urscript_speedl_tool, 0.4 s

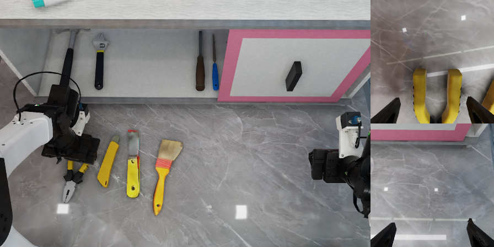R 337 758 262, 0 82 57, 100 0 0, 92. L -290 858 303, -2 100 4, 98 2 -18, 86. Camera 879, -1 91 42, 100 1 0

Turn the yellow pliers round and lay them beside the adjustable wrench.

speedl(in_tool([0.000, 0.000, 0.000, 0.00, 0.00, 0.00]), a=5) # right
rq_move(7) # right
speedl(in_tool([0.001, 0.000, 0.000, -0.01, 0.00, 0.00]), a=5) # left
rq_move(23) # left
